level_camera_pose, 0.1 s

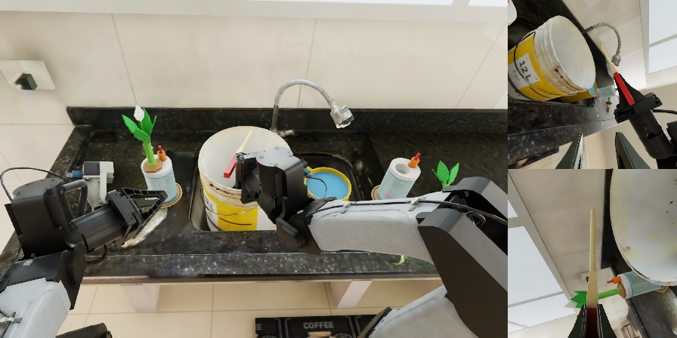R -11 458 480, -41 23 88, -3 97 -26, 10. L -160 458 362, 65 24 72, 45 -88 -12, 32. Camera 702, 3 71 70, 100 -4 0
R497614370459523588497597474010 L460614340565524572545412488032

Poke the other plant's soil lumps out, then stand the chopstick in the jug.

R498616369461523589497596473000 L466614342565523573529405504032
